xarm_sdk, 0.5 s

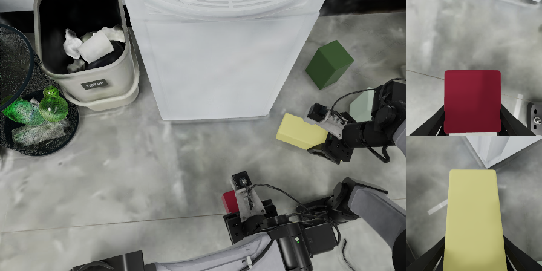R 177 -316 62, 34 39 -85, 73 -68 -2, 65. L 57 -72 80, 45 2 -89, 5 -100 0, 59. Camera 24 34 745, 34 -10 -94, -28 -96 0
right.set_servo_cartesian([176.6, -316.3, 62.3, -178.5, -31.2, 46.2])
right.set_gripper_position(602)
left.set_servo_cartesian([57.3, -72.0, 79.9, 179.9, -26.9, 2.9])
left.set_gripper_position(549)

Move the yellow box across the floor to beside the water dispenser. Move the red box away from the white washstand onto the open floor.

right.set_servo_cartesian([213.5, -332.0, 49.0, -181.3, -42.8, 44.9])
right.set_gripper_position(221)
left.set_servo_cartesian([41.9, -104.7, 62.0, 181.9, -31.2, 1.5])
left.set_gripper_position(177)
